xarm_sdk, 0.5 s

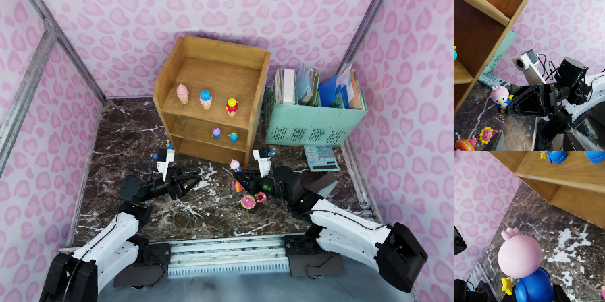R 218 -54 187, 53 79 -31, 44 -57 -70, 27. L 194 83 259, 22 -97 10, -78 -11 61, 47. Camera -110 2 972, 47 -2 -88, -6 -100 -1
right.set_servo_cartesian([218.2, -53.7, 186.5, -113.9, -40.1, -18.0])
right.set_gripper_position(251)
left.set_servo_cartesian([194.3, 83.0, 259.2, 80.7, -51.5, 20.2])
left.set_gripper_position(434)

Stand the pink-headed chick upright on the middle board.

right.set_servo_cartesian([191.5, -8.6, 257.0, -71.4, -62.9, -30.8])
right.set_gripper_position(0)
left.set_servo_cartesian([195.7, 74.1, 270.0, 78.2, -47.4, 22.7])
left.set_gripper_position(436)
